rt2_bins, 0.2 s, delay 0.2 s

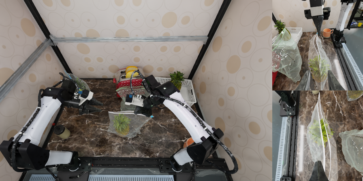R 211 -67 290, -4 58 -82, 100 -2 -6, 0. L 221 129 326, -2 -94 -35, -100 4 -4, 32. Camera -121 -71 878, 64 1 -77, 1 -100 -1

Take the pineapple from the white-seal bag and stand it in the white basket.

0 127 128 128 128 129 128 255 128 128 128 128 129 128 163
